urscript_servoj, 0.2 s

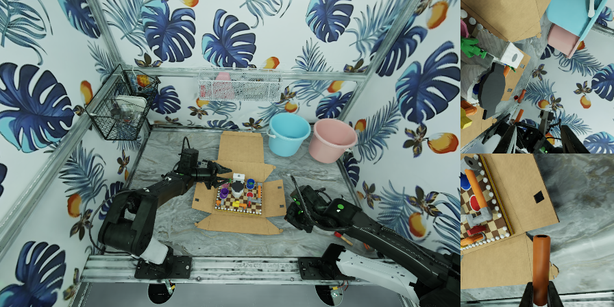R joints 44 53 40 -53 3 72, 156 -166 123, 31 25 -92, -43 -83 -37, 14. L joints -9 86 44 8 53 -82, 318 76 174, 25 -90 -36, 47 -21 86, 43. Camera -135 84 854, 64 -2 -76, 0 -100 3
servoj([0.7643, 0.9188, 0.6899, -0.9280, 0.0459, 1.2558]) # right
rq_move(218) # right
servoj([-0.1634, 1.5083, 0.7686, 0.1339, 0.9286, -1.4397]) # left
rq_move(139) # left

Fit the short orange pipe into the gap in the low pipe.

servoj([0.6965, 0.9296, 0.7546, -0.8050, -0.1221, 1.1716]) # right
rq_move(233) # right
servoj([-0.1572, 1.5094, 0.6989, 0.4439, 1.0220, -1.4416]) # left
rq_move(136) # left
